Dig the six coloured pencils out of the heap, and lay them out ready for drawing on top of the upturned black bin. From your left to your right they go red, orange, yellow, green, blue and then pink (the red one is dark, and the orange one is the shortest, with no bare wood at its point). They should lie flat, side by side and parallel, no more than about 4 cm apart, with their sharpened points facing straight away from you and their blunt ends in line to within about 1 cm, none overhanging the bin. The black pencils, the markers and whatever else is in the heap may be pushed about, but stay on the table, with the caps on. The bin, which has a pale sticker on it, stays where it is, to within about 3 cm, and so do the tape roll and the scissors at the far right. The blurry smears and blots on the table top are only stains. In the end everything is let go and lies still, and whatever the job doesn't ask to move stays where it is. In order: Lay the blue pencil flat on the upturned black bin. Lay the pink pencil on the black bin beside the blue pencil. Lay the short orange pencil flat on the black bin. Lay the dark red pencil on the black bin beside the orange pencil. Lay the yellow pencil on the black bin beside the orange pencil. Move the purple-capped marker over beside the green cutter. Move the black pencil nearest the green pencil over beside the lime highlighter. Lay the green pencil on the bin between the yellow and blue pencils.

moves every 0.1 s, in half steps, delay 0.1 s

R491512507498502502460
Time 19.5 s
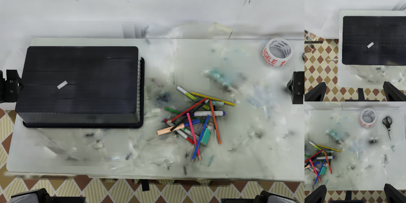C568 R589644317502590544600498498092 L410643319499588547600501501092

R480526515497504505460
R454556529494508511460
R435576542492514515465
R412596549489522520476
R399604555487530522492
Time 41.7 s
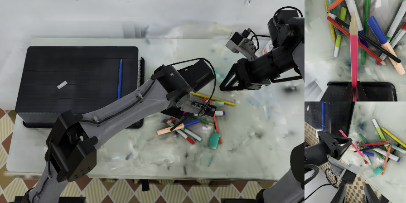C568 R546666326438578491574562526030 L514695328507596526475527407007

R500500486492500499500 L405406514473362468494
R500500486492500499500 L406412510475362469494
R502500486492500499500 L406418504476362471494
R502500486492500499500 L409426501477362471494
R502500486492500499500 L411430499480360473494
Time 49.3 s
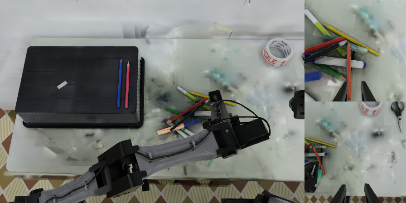C568 R592665315500592540600500500030 L550705317512579560596474514022

L496494515510496501500
L498496512508496501500
L499496510506498499500
L497500507
L499502504
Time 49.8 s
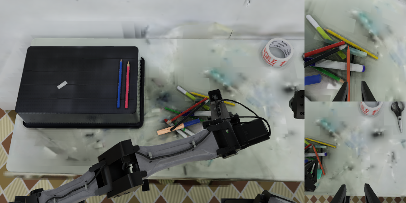C568 R592665315500592540600500500030 L550704319511576564595473515022

L496502501
hold
hold
hold
L500496500
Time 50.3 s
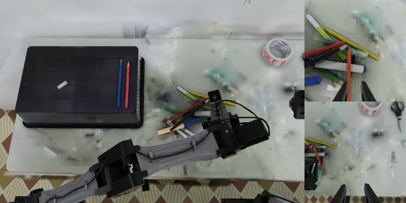C568 R592665315500592540600500500030 L550705319511576564595474515022

L500494500
L500494500
L500496500
L500510502498500502500
L502526502
L500538500497500507500
L498552498497500509500
L496558499496500511500
L496552499495500509500
L498536500497500507500
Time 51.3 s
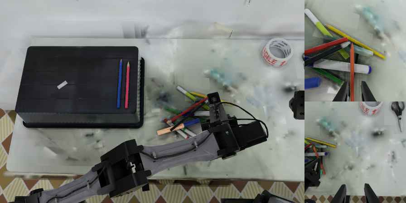C568 R592666314500592540600500500030 L549710319508577563596477515022

L500522500
L500516500
L502514500
L502514500
L502514500
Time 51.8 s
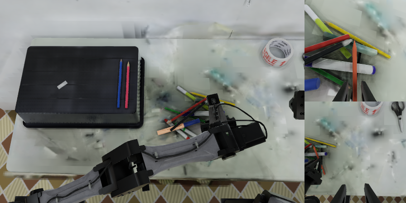C568 R592666314500592540600500500030 L549712319507577563597479515022

L502512502498500502477
L502508500500500500477
L500502500500500500493
L498502498500500500494
L500482500500500498494
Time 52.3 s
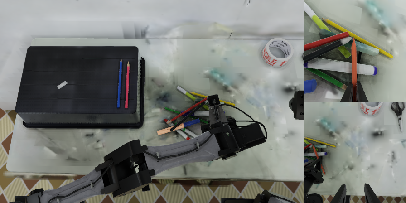C568 R592666314500592540600500500030 L550714319507578563597479515007

L502464502501500494494
L495436509503500491494
L489406518502500490494
L450380542499502494494
L412356562498504498494
L379352571494508503494
L365362571493510505494
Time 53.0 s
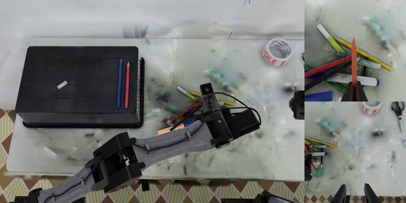C568 R592666314500592540600500500030 L541704327505578563596480518007

L358390553489516508494
L360412537487520510494
L356428523487522508494
L357430519489522506494
L352438510490524501494
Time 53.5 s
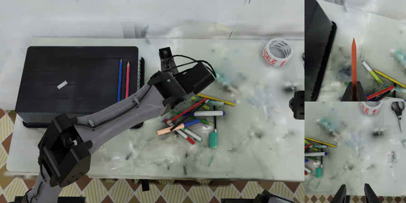C568 R592666314500592540600500500030 L504687341497583556598492518007

L353442506492526499494
L352456496494528499494
L355466493496530499494
L365480488498530498494
L377486486499532496494
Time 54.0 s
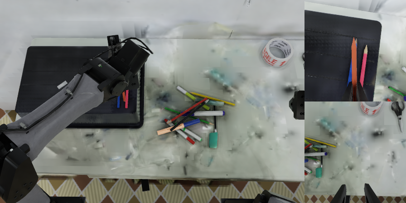C568 R592666314500592540600500500030 L471683343495587550599498514007

L413494487501532496494
L444498490501530494494
L487504496501528494494
L512512496499522494494
L520504497501518492494
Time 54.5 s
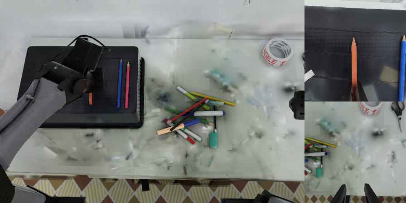C568 R592666314500592540600500500030 L451686342496589545600502505007

L522500497503512491494
L520500497503510491494
L518500495503508491494
L518502495501508492494
L517502493501508492494
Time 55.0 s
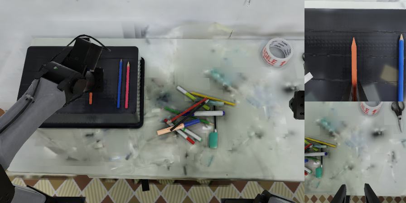C568 R592666314500592540600500500030 L452686342498589545600502502007

L514498496501508494494
L512494498503506493494
L508490501503504495494
L504488499
L502488500
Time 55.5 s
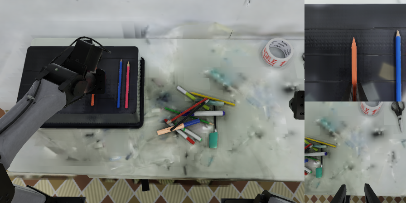C568 R592666314500592540600500500030 L454688342502590544600499499007

L500488500
L500492500
L498496500
hold
hold
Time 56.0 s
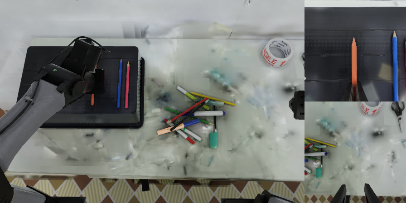C568 R592666314500592540600500500030 L454687342503589545600498498007

R487506508497490496488 L500508498498500502494
R474510514495480495488 L501518494496500503494
R446520530490456489494 L499524494494500503494
R427526541485438482500 L497528496493500505494
R402530549482416476500 L498528498493500505494
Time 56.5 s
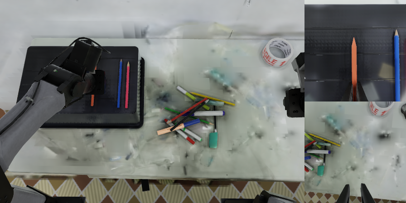C568 R583668319495594535598499518019 L454688341502589545600498498007

R388532549481402470500 L498530500491500505494
R381536540481392468500 L498530500491498505494
R379538530481388468500 L498530500493498505494
R381544518481386468500 L498528500493498505494
R380548508481384468500 L498526500493498505494
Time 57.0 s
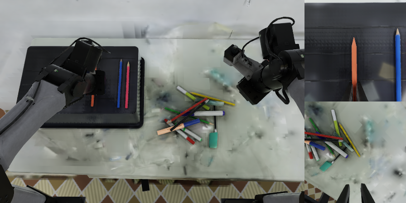C568 R558674329490597521569492572019 L454688341502590544600498498007

R377556492479382469500 L498526500493500505514
R376564482479382469500 L498526500493498505512
R380574467479382469500 L498522500494498503509
R384582457479382471500 L498512500
R403582448480396473500 L498488500504500499500
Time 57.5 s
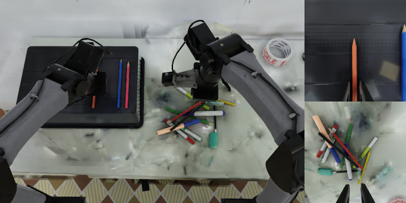C568 R528686329495600505499495600019 L454691341501591542600500498018

R421578447482406474500 L500472500508500497500
R455568456485432478500 L498452500513500494500
R481558468487454480500 L498434498519498491500
R503550479487474482500 L495416497523500491500
R514546488487486484500 L493410497525500490500
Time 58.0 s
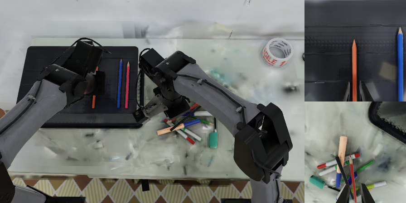C568 R512700320506600496452506587019 L454688341502589545600498498018

R515534492490490487500 L465406495514502496500
R515522494492494489500 L437404495504506501500
R513512494495494491500 L395388489495512507500
R513510494495496491500 L367376475489518508500
R515512492495496491500 L358378444485526508500
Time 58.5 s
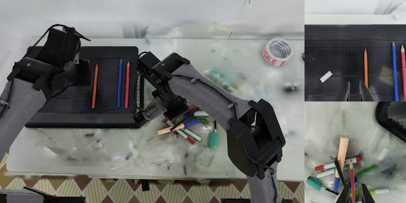C568 R512703320508599494449510586019 L443672344502587550600498499018

R517512489495496491500 L362392417481532507500
R517512489495496491500 L383418394480536503500
R514508488495498493500 L404438385482538499500
R512506488495498495500 L442460393485536496500
R510504488495500495500 L472468409491532493500
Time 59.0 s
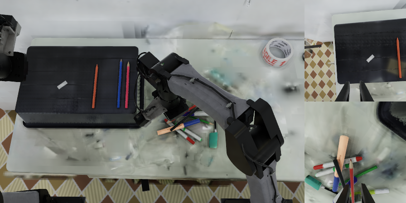C568 R513704321511599494448511585019 L412655334501591542600503491018

R509504491 L503474439497526492500
R507504491 L516474459501520494500
R505504495 L518474473505514493500
R503504495 L515472480507510495500
L513472480507506495500
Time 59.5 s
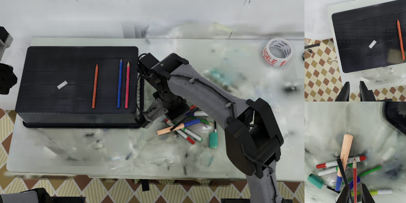C568 R514704319513599492448513584019 L409655327506593537598501480018

L511472480507504495500
L510476484505502495500
L507484491
L504496497
hold
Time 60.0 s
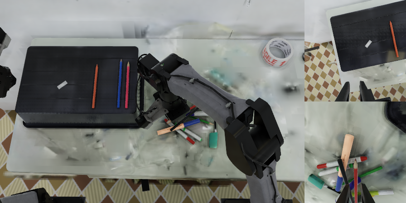C568 R514705319513599492448514584019 L411651325509591540598500478018

hold
L498504502
L498502502
hold
L498502502
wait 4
R500516500496500499500
R500532500493500495500
R501544496491500491500
R503548495489500492500
R502536498491500493500
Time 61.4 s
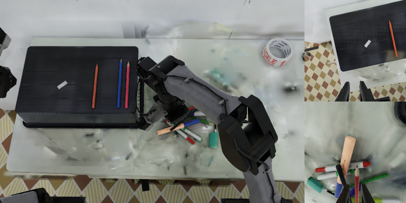C568 R515710318517598487449520584019 L411651325509591540598500478018

R502528498493500497500
R498514500
R496502503
R494500503
R494500503
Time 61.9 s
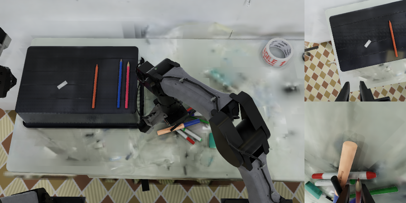C568 R516715317520597484449525583019 L411651325509591540598500478018

R494500503
R494500503
R494502503500500502482
R494502503500500502482
R494502503500500502494
R494502503502500502495
R491482507505500505495
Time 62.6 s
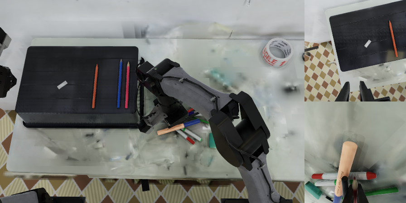C568 R516715317520597483449525583007 L411651325509591540598500478018

R489462510509500509495
R487424510515506516495 L516506500500496500532
R485386510518512524495 L533512501500492502532
R478332499513540536495 L573524501505482503517
R474294488505568548495 L607534500509472503500
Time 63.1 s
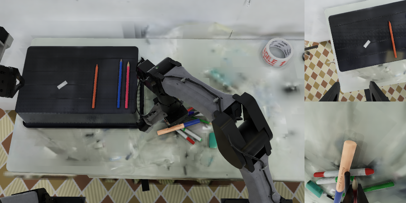C568 R514710318516598485451521584007 L414653325509592538598499479049

R462304489490596556495 L637528496522456499500
R454332487474610558495 L644516501535442493500
R431370498456614561495 L648506502547430477500
R410390509445614565495 L647498507557424463500
R394392524441604563495 L648492504561422446500
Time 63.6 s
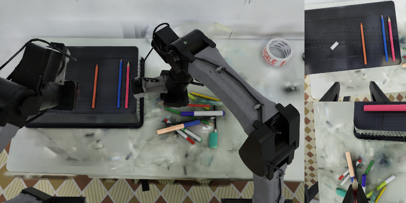C568 R506683320475595482500519598007 L447661320505588546600498491049

R386400537438594562495 L650484500561424432500
R395416540447572552495 L649484494556430417500
R414432533456554543495 L650490488551436408500
R443446525474534532495 L636508488541446411500
R462454520489520524495 L626520489532454416500
